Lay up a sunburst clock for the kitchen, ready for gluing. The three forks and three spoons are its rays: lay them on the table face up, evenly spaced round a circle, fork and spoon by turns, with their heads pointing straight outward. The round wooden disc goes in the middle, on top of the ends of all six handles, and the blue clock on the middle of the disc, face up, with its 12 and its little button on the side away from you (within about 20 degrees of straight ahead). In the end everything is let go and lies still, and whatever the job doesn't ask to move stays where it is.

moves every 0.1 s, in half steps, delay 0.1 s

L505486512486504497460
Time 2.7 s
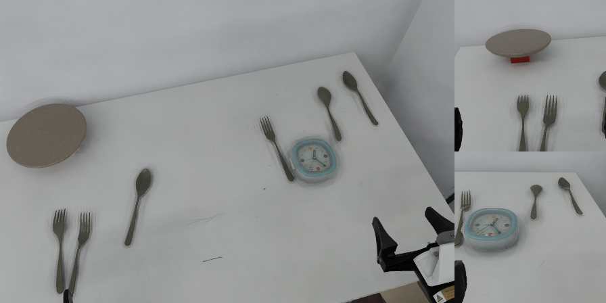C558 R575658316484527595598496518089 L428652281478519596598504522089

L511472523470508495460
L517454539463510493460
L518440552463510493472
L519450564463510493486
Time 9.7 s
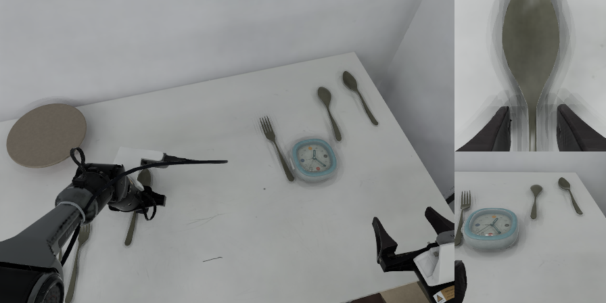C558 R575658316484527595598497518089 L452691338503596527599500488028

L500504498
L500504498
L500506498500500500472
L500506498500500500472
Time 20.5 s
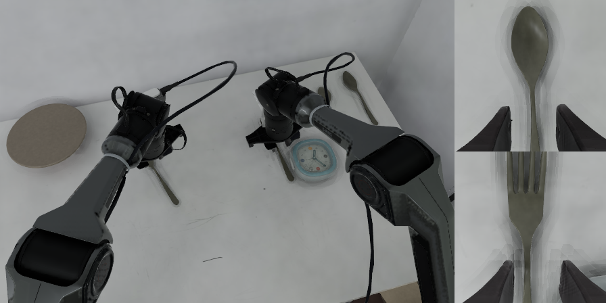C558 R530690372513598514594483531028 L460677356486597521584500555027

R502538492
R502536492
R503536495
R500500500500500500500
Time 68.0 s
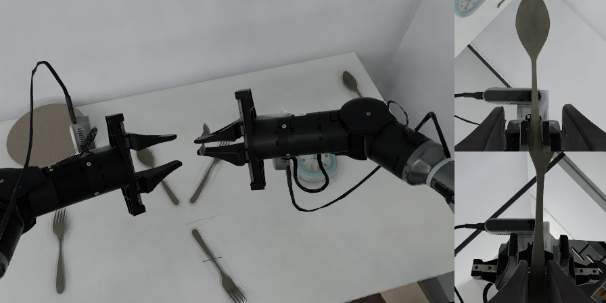C558 R489621329405529507517572433010 L480624329581530551483430569035

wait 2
L518504509
L534510521
L544512529
L544508531
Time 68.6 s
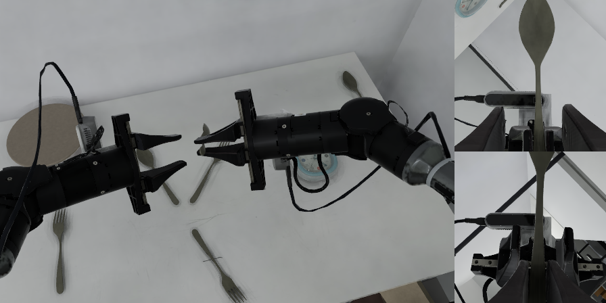C558 R489621329405529507517572433010 L485627332581531550483431570035

L535504525
L530500522
L525496516
L523494514
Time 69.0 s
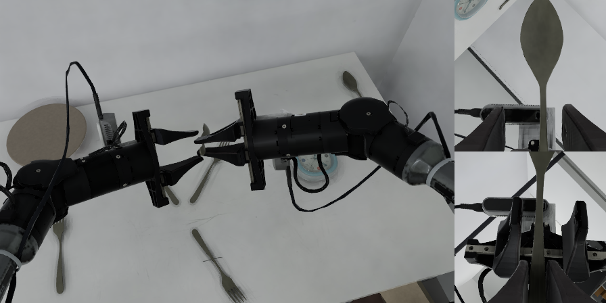C558 R489621329405529507517572433010 L489629335581531550483431570035

L518492511
L518492511
L518492509
L520490509
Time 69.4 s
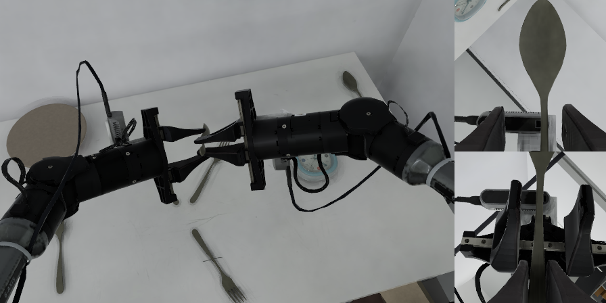C558 R489621329405529507517572433010 L491631337581531550483431571035

L517490508
L511488505
L508486502
L506484499506500501466
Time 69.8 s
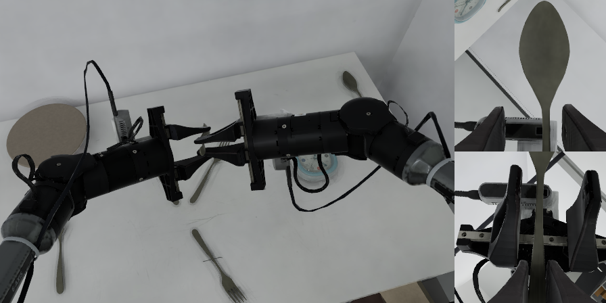C558 R489621329405529507517572433010 L492631338580532550483431571027

L507484498506500501466
L507484498506500501481
R500496502 L508488494
R500496502 L508488494
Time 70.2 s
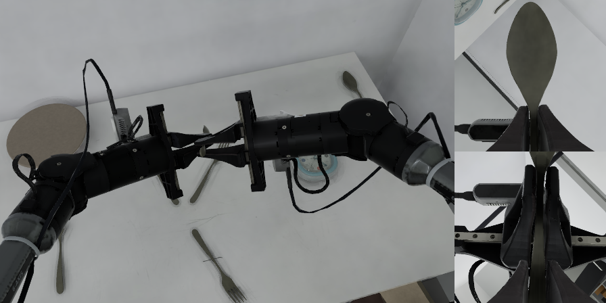C558 R489622328405529506517571432010 L492631339580531552482430570005

R500496502 L506488493
R500496502 L506490493
L505490495
L507492496
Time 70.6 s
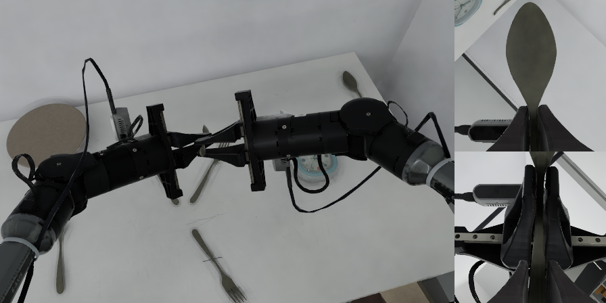C558 R489621328404529506517572432010 L492630339579531552482430569005

L507494496
L505494495
L505496495
L505496495
L505496495
L505496495
R500502502500502498526 L505498495
R500502502500502498526 L505498497
R500502502500500500519
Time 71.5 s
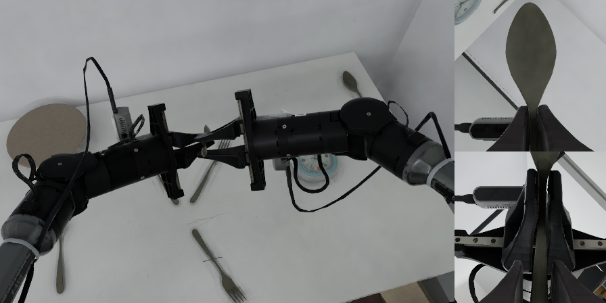C558 R489621329405529508516572433034 L496629337582530549485429569005

L485506511
R499500494 L483508512500494502496
R501500496 L485506513
R501500496 L485506511
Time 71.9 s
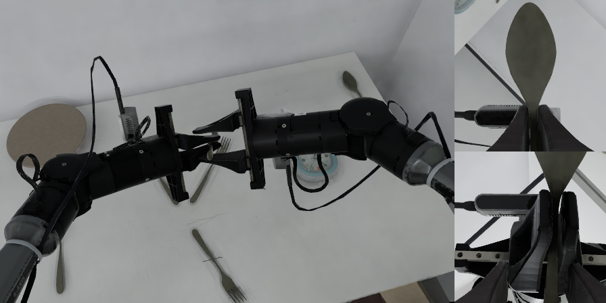C558 R489621329405529508517572433035 L495629337581530550484429569005

L490506508
L494506507
R529492499 L497506505
R558486498 L497506503
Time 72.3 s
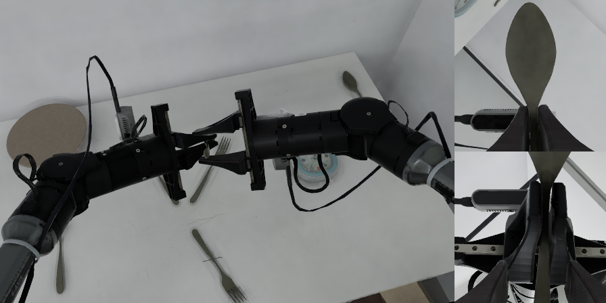C558 R490621329404529507517572433035 L494629337581530550484429569005

R555486495 L497504503
R563488495501500496500 L497504503
R571492497504500493500 L500504502
R558498498503502495500
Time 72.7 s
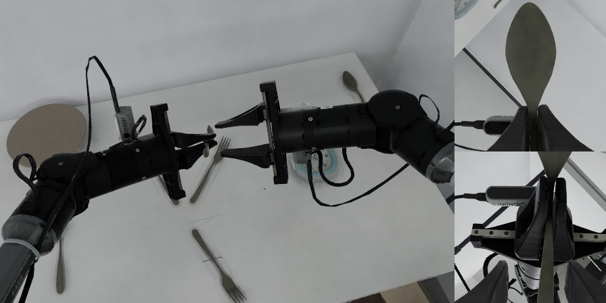C558 R502617330405530508518574435035 L494629338580531551483429569005

R554512515511504488492 L502506499508506508496
R555524534519506482492 L507510498517512516496
R551524537519506482500 L509510498518512517497
R551524545524506479500 L512512495522516520497
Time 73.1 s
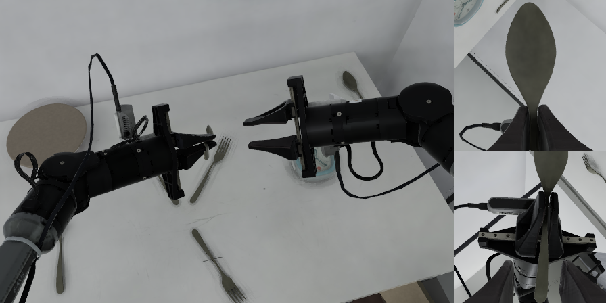C558 R510620334407536512522577440028 L494631338580533550490425565005

R551526554524506477500 L514512493523518522497
R543526550522506479500 L514510493522516520497
R544536554520504476500 L515510491522518520496
R549540560521504474500 L517512490523520522497
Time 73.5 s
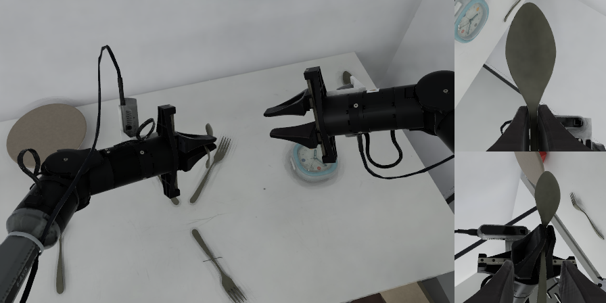C558 R518622341412544519531581451028 L494633339580536548503418557005

R546538557518504476500 L516512492522520520497
R549540560518502476500 L517512490522520520497
R551542562519500474500 L519514490524522520496
R549540560517500473500 L519510488522522520497
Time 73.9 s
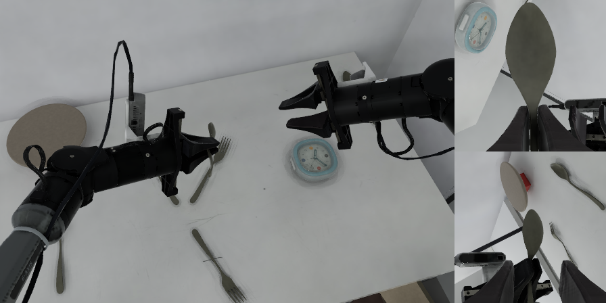C558 R526628349419553523542581460028 L495636339580540546517413546005

R551542560517500471500 L519512488522522520497
R554544563518498469500 L517514488522524520497
R551542560517498473500 L517512488522522520497
R555544561517496471500 L517514488522522520497
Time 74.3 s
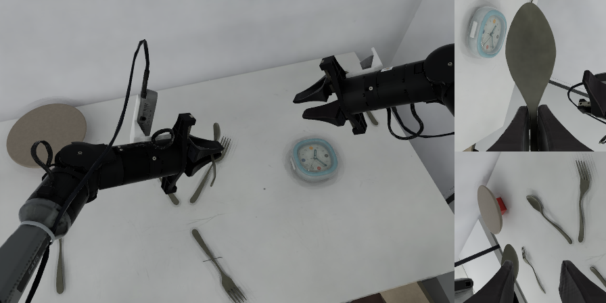C558 R534634358427563526555577468028 L497639338580544542531411534005

R556546563518494469500 L517514488524524520497
R553542559517494471500 L515514489522522518497
R555542559518494469500 L515514489522524520497
R557542561518492469500 L517516490524524520496
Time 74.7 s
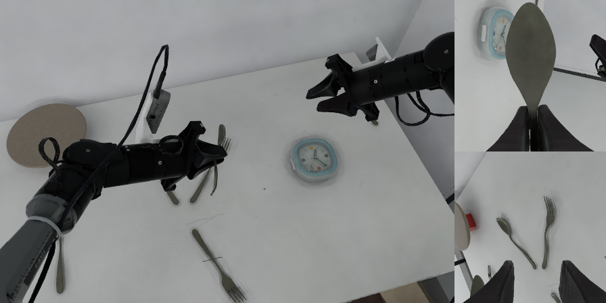C558 R542642367436572527569569479028 L498642338579548538544412519005

R555538559515492471500 L517514490522524518497
R557538560516492469500 L515514489524524518497
R559540560516490467500 L515516491524524518497
R556534557518490469500 L515514491522522518497
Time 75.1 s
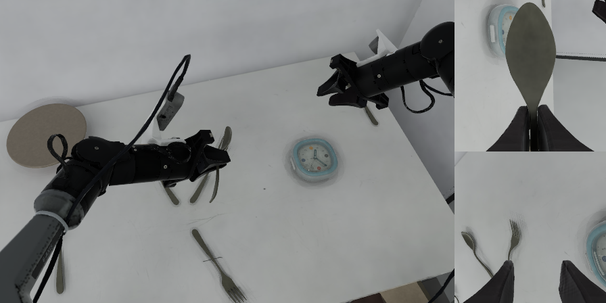C558 R550649376445579525580559489028 L499645337578552534554416504005

R557536560518490469500 L515514491522524518497
R561536560518488467500 L515516491524526518497
R558530558518490469500 L515514491522524518497
R560532558518488467500 L515514491522526518497
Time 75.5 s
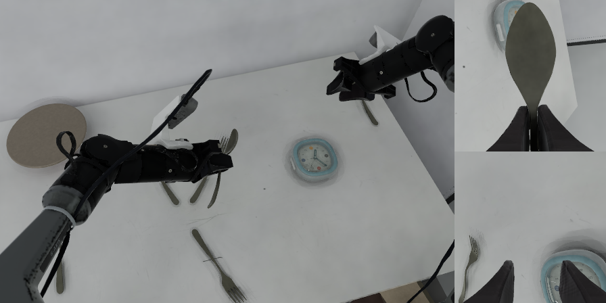C558 R558656384454585525588548499028 L501649337577556530561422488005

R561532560518486467500 L515514491524526518497
R558528558518488467500 L515514491523524516497
R562528559516486467500 L515514491523526516497
R563528561519486466500 L514516493523526516497
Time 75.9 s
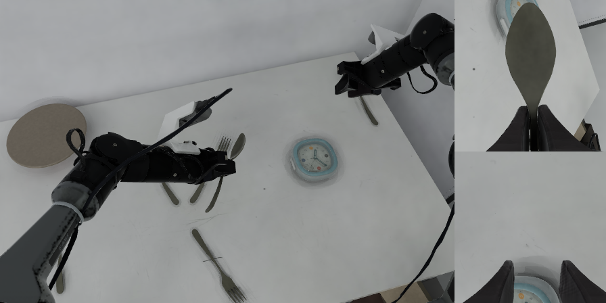C558 R565665392463590525593536510028 L502652336576559526565429472005

R560522556518486467500 L512514493523524516497
R562522559519486466500 L513514491523526516497
R565522563519484466500 L513514491525528516497
R563518561519486466500 L512512493523526516497
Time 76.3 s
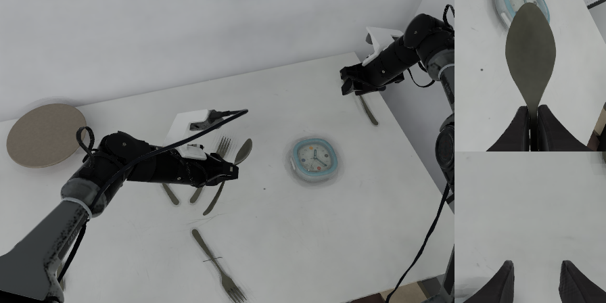C558 R571672399472593525595524519028 L503655336574563523566437459005

R566520560519486466500 L512512493523526516497
R567518562519484464500 L512514493523528516497
R564512559521484466500 L512514493523526514497
R549494543519490474500 L514518493525530516497
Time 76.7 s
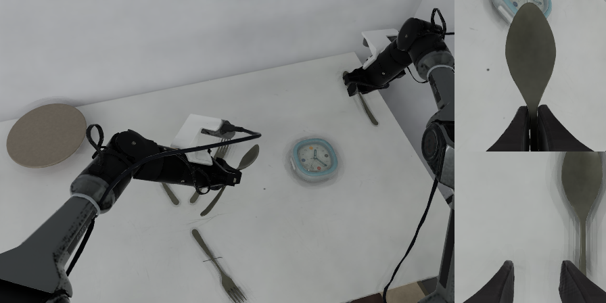C558 R579682406482595525595511530028 L505659335572566520564447444005

R534476529517496482500 L514520493529534517497
R525460525518500486500 L514522493530538520497
R521456524517502488500 L514524493530540520497
R521456522517502488500 L516526494530540520497
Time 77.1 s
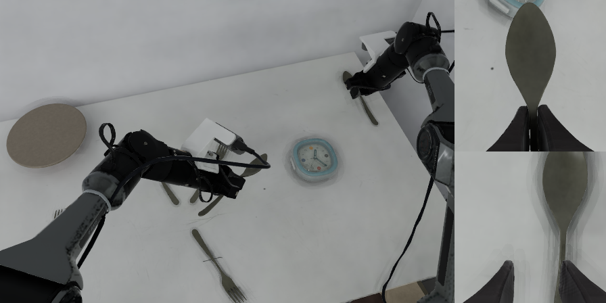C558 R581684407484596524594508532028 L506664335569570515556461427005

R519456521517502490500 L516526494530540520497
R516460520516502492500 L514526493531542518497
R510466517514502495500 L514526493531542518497
R506478510507502498500 L514528493529542517497
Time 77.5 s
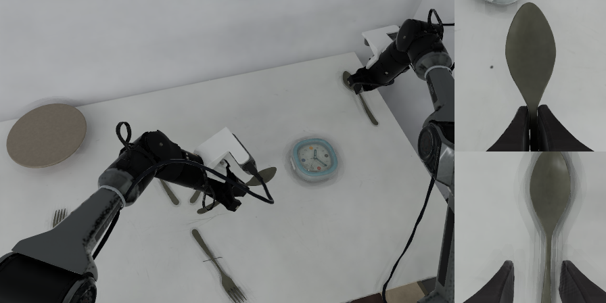C558 R583680409487595530595502533028 L508670334565575510541476412005

R503494503 L514528493529542517497
L514530493529544517497
L514530495529544517497
L511542497523538514497
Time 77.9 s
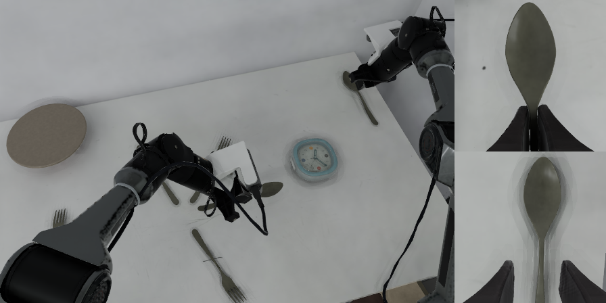C558 R583679409488594531595501532028 L510677334560580505520491402005

L509552496520530511497
L507550498515520506497
L503542503514510503497
L503530503510504502497
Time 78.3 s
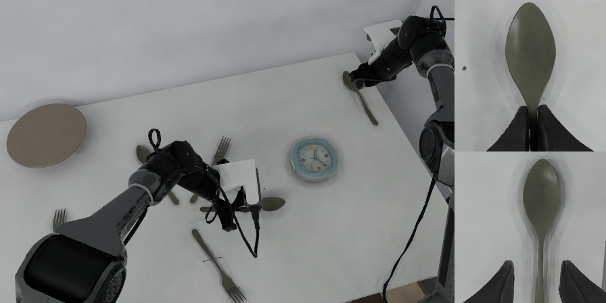C558 R583679410488594531595501532028 L511687333558582501507497400005

L504518501508502502497
L504512501506500501497
L504510499
L504504499
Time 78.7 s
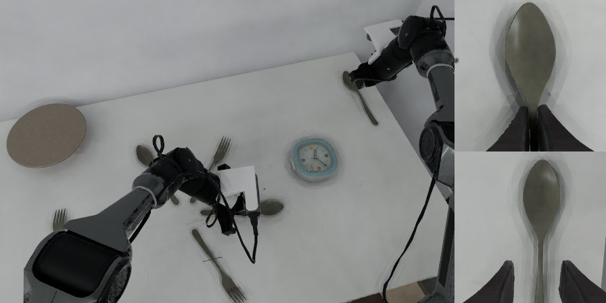C558 R583679410488594531595501532028 L511691333557582502507498400005

L504498499
L502498499506502501524
L501498496506502501524
L501498496504502501516
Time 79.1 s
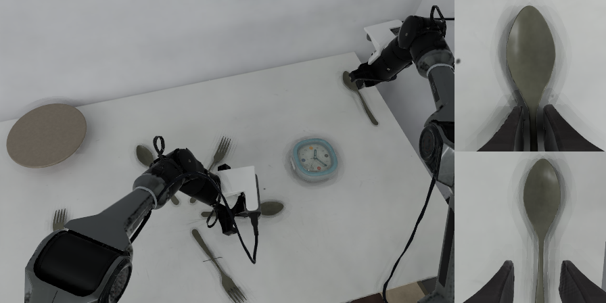C558 R583679410488594531595501532028 L511691333558581503507499400027

L501498496
hold
hold
hold
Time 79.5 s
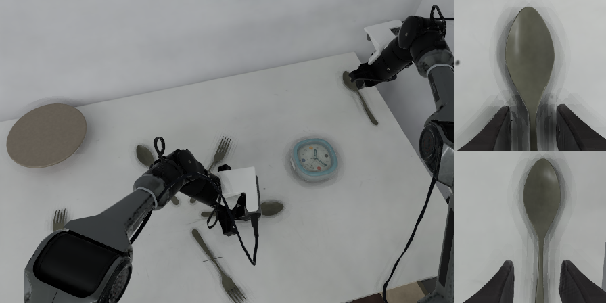C558 R583679410488594531595501532028 L511691333558582504507500400027

L500478498
L500458498
L500460498
L500452498
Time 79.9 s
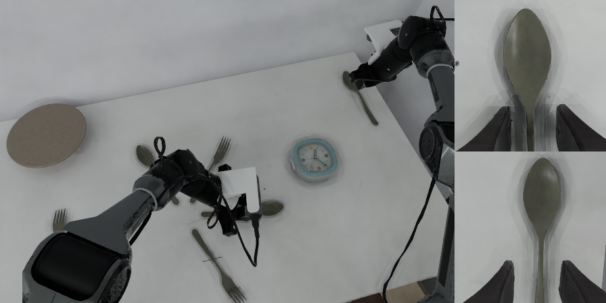C558 R583679410488594531595501532028 L511688333557582504506500400027

L502450500
L501450502
L501452502
L500458502
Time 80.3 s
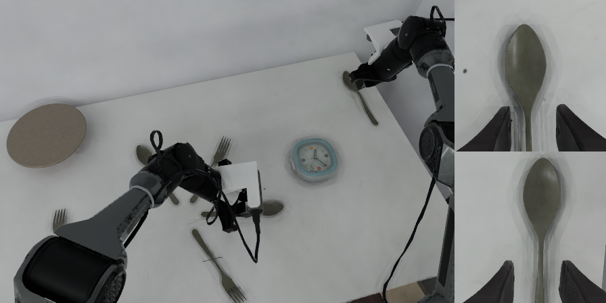C558 R583679410488594531595501532028 L511683332557582503506500400027

L500462502
L499466504
L501466504
L501466504
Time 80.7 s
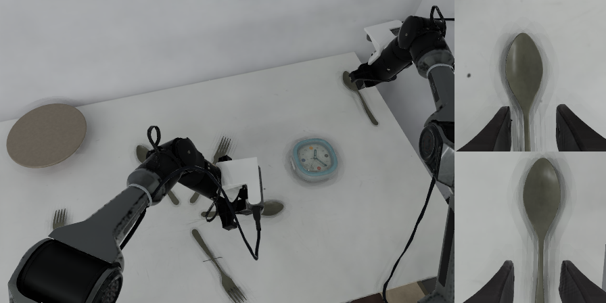C558 R583679410488594531595501532028 L511680332557582503506500400027

L499470504
L501476504
L501480506
L501482506
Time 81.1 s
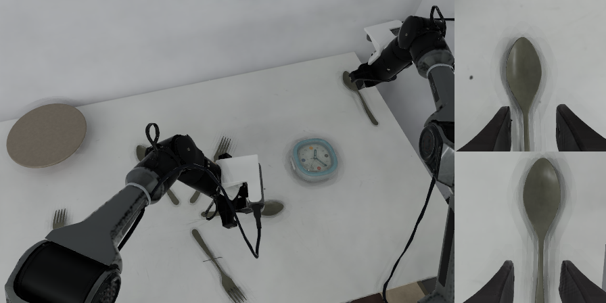C558 R583679410488594531595501532028 L511678332557582503506500400027

L501484506
L501484506
L499486504
L499490504
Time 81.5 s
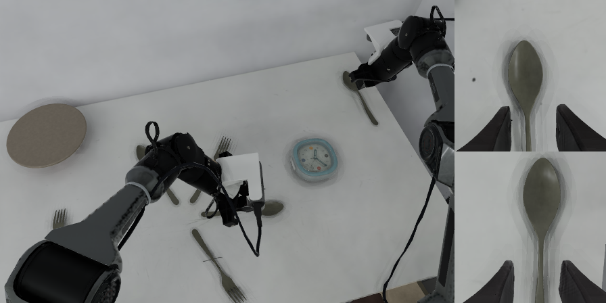C558 R583679410488594531595501532028 L511677332557582503506500400027

L500496502
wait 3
R502522500
R506544501
R507558504502502500500
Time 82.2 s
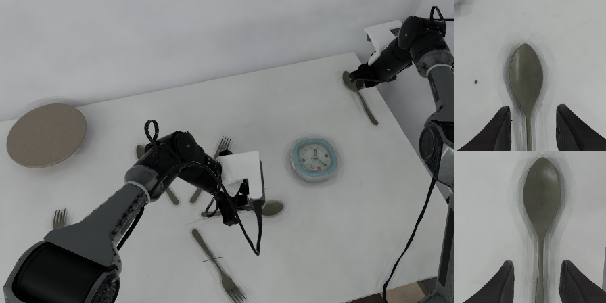C558 R583681409488594531595501532028 L512676333557582503506500400027

R507562504
R503550505
R499536504
R497528503
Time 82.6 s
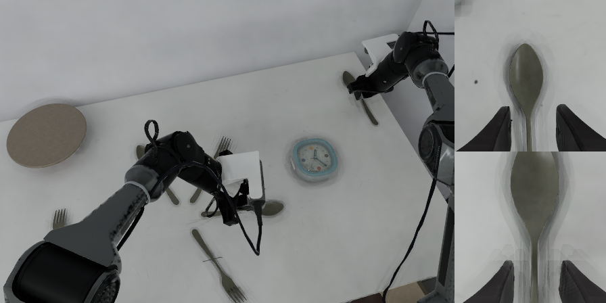C558 R585689409489595531595501531028 L512676333557582503506500400027

R497526503
R497518503
R498512501
R498506501502500500473
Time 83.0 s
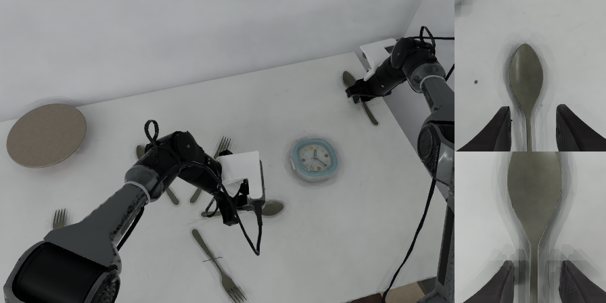C558 R585692409489594531595501531028 L512676333557582503506500400027

R498506501502500500473
R498504501502500500488
R498504501
R498504501
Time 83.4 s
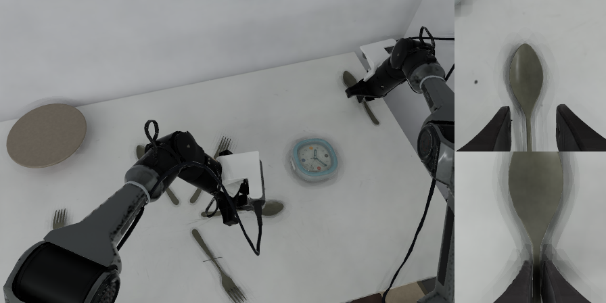C558 R585692410489594531595500531005 L512676333557582503506500400027

R498504501
R498486500
R496470499
R497440497
